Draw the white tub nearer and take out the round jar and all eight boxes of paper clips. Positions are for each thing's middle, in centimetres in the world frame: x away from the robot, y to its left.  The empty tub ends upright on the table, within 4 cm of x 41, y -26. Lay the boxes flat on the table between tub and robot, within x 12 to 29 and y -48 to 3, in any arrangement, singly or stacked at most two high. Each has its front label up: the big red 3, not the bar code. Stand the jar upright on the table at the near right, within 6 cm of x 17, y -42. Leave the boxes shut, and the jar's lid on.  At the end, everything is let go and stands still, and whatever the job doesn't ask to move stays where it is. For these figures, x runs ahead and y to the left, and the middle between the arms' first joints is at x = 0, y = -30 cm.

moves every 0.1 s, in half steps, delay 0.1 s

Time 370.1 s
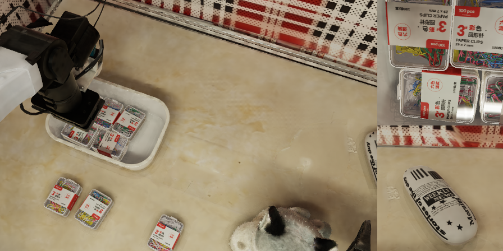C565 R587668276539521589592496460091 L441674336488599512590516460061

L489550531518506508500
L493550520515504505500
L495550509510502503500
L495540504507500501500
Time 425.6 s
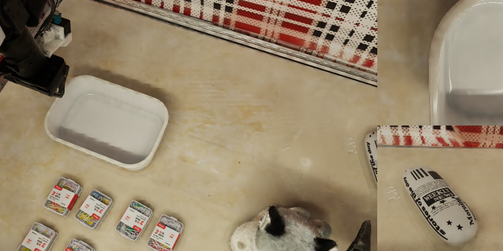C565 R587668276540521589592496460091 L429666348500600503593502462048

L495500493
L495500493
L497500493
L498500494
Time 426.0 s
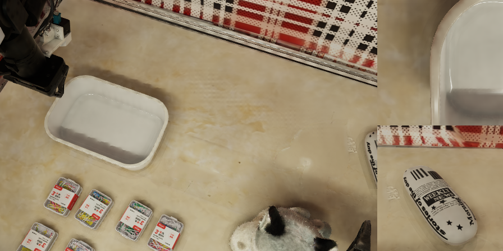C565 R587668276540521589592496460091 L429665348500600503593501462048

hold
hold
hold
hold
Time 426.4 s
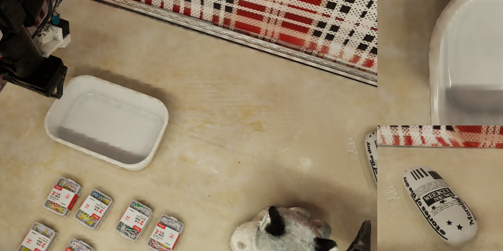C565 R587668276540521589592496460091 L429665347501600501592500461048

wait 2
L500522517506498500495
L504546535513498499495
L502568532511498500493
L502578525509498501495
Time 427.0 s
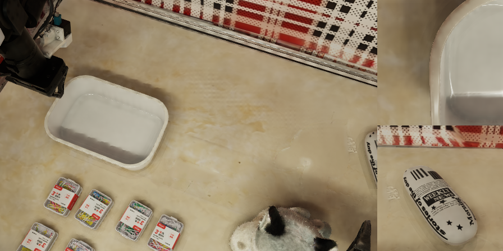C565 R587668276540521589592496460091 L429670349501600503592500461042

L500572515507498501493
L497564510505498502495
L497542508505498502463
L496524506503498501465
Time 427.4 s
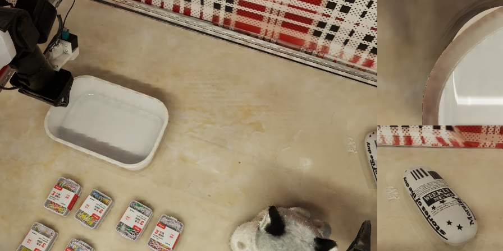C565 R587668276540521589592496460091 L429680349501600503592500461014

L496512506503498501487
L497512503503500501495
L495510504503498503495
L495510504503500503495
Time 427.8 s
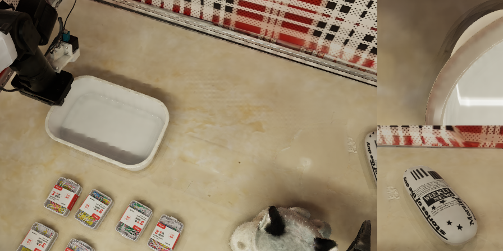C565 R587668276540521589592496460091 L429680349502600503592499461006

L508510499
L523510493
L546510479501498502495
L567510468
L587510460
L593510453499494503494
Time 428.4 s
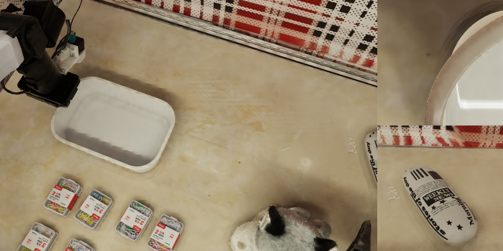C565 R587668276540521589592496460091 L434680348502600505592500461006

L575508456499492503494
L568508455497490503495
L568508451497490503495
L562508455497492503495
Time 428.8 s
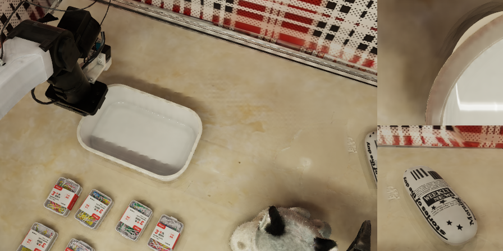C565 R587668276540521589592496460091 L449680342502600505592500462006

L567508451497494503495
L568508451498492505495
L559508454496492506495
L564506455496492506495
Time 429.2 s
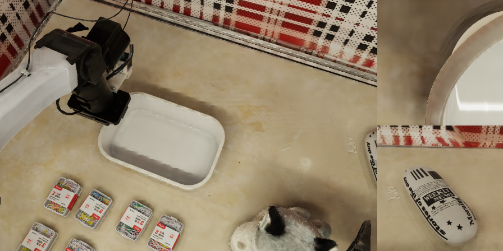C565 R587668276540521589592496460091 L460680337503600505592499462006

L564506456498492505495
L552506464498492505495
L555506465498492505495
L554506467499492507495
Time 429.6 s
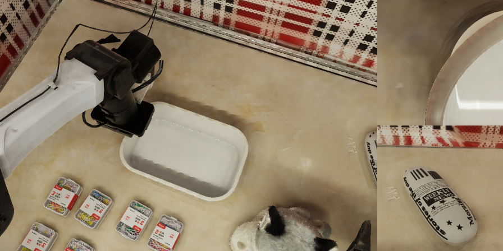C565 R587668276540521589592496460091 L471680331503600504593499462006

L547506472499492507495
L538506476499492507495
L517508484499492507495
L503508490500492506495
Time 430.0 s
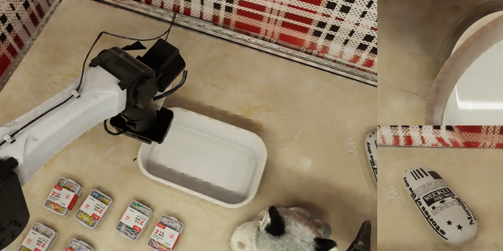C565 R587668276540521589592496460091 L479680328503600504593499463006

L492508490499494507525
L487508488497496508525
L483486485496496510523
L479466480494496511506
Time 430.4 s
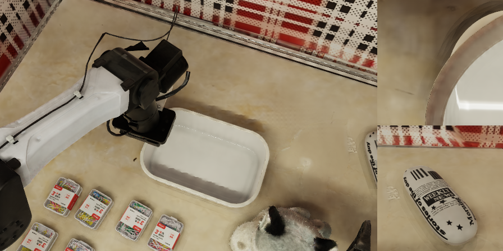C565 R587668276540521589592496460091 L479680327502600504593499464032

L479430480496496510516
L482402483499496507513
L473402466502496504528
L460412445502498504522
